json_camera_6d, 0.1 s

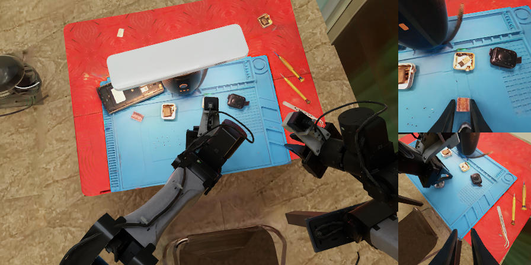R 210 21 723, -54 -18 82, 56 -81 19, 23. L 23 -8 825, 3 -42 90, 100 6 -1, 25. Camera 817, 0 -22 -97
{"right": {"position": [0.210, 0.021, 0.723], "rotation": [-0.632, -0.561, -0.535, 0.560, -0.807, 0.186], "gripper": 0.023}, "left": {"position": [0.023, -0.008, 0.825], "rotation": [0.049, -0.904, -0.426, 0.998, 0.057, -0.006], "gripper": 0.025}}

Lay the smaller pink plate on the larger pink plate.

{"right": {"position": [0.210, 0.022, 0.723], "rotation": [-0.633, -0.562, -0.533, 0.560, -0.807, 0.187], "gripper": 0.024}, "left": {"position": [0.025, -0.012, 0.818], "rotation": [0.035, -0.896, -0.443, 0.998, 0.050, -0.022], "gripper": 0.016}}
